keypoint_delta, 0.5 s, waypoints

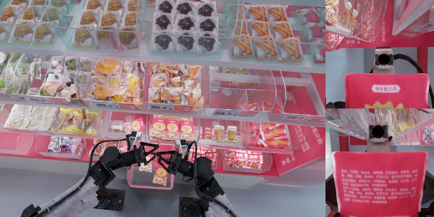R 3 713 244, -93 0 36, 0 100 0, 68. L -13 715 273, 96 1 29, 1 -100 -1, 91. Camera 1065, 2 82 57, 100 -2 0

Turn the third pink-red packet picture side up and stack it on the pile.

R500500500500505500500496500 L500499500499506499501487501
